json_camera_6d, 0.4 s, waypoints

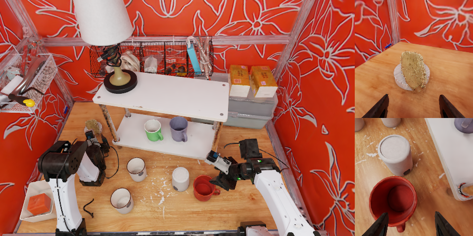R 147 222 795, -58 30 76, 42 -69 59, 59. L -408 101 1006, -38 -61 70, 92 -30 25, 67. Camera 882, -1 -64 -76
{"right": {"position": [0.147, 0.222, 0.795], "rotation": [-0.695, -0.665, -0.273, 0.422, -0.685, 0.594], "gripper": 0.059}, "left": {"position": [-0.408, 0.101, 1.006], "rotation": [-0.055, -0.738, -0.673, 0.922, -0.296, 0.249], "gripper": 0.067}}

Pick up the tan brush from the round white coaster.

{"right": {"position": [0.124, 0.226, 0.773], "rotation": [-0.442, -0.697, -0.564, 0.291, -0.707, 0.645], "gripper": 0.081}, "left": {"position": [-0.408, 0.101, 1.006], "rotation": [-0.054, -0.736, -0.674, 0.922, -0.296, 0.249], "gripper": 0.067}}
